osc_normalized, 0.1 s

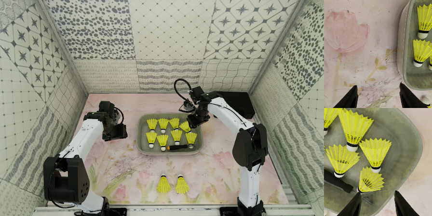R 407 -128 114, 13 11 -99, 52 -85 -3, 48. L 334 259 122, 25 -19 -95, 4 -98 21, 60. Camera -104 49 878, 64 0 -77, -1 -100 0

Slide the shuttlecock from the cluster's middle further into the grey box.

[0.009, 0.008, -0.014, -0.006, -0.005, -0.031, -0.03, 0.000, 0.000, 0.000, 0.000, 0.000, 0.000, -0.31]
